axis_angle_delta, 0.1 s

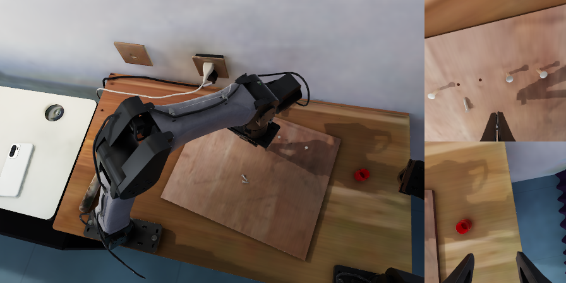R 236 -330 125, 32 -6 -95, -17 -99 0, 51. L 300 17 43, 4 -5 -100, -39 -92 3, 3. Camera 46 12 738, 31 16 -94, 21 -97 -10

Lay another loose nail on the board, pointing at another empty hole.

right position: 0.0 0.0 0.0; rotation: 0.03 0.96 -0.26 0.1; gripper: 5.2
left position: 1.4 0.7 0.9; rotation: 0.00 0.06 1.00 10.4; gripper: 0.0
